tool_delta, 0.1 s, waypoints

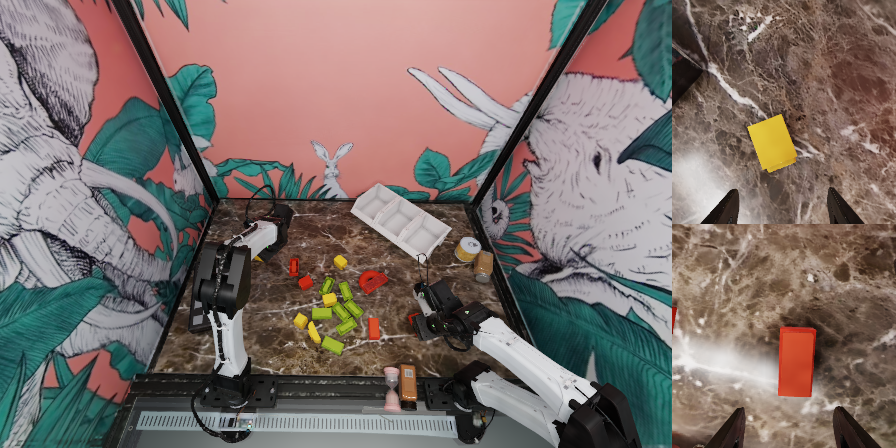R 275 823 282, -9 96 28, 96 1 28, 56. L -238 825 545, -39 88 29, 58 -1 81, 55. Camera 894, 1 77 63, 100 -1 0

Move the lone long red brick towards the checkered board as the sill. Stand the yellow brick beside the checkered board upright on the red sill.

R508506497497504503499 L500501491519537478499
